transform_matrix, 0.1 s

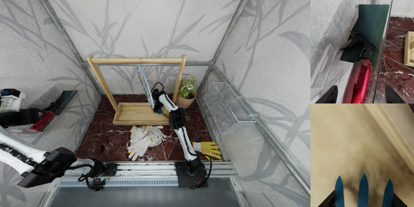R 490 -83 41, 9 11 -99, 77 -64 0, 64. L 195 519 421, 66 25 -71, 23 -96 -13, 62. Camera -48 -58 798, 63 -1 -77, -1 -100 0
right matrix: 0.636 0.766 0.090 0.490 0.758 -0.643 0.110 -0.083 0.142 -0.002 -0.990 0.041; gripper: 0.064
left matrix: 0.716 0.225 0.661 0.195 0.070 -0.965 0.253 0.519 0.695 -0.134 -0.706 0.421; gripper: 0.062

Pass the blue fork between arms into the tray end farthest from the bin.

right matrix: 0.637 0.767 0.071 0.485 0.760 -0.641 0.104 -0.084 0.125 -0.012 -0.992 0.041; gripper: 0.023
left matrix: 0.716 0.224 0.662 0.195 0.069 -0.965 0.252 0.519 0.695 -0.134 -0.706 0.421; gripper: 0.064
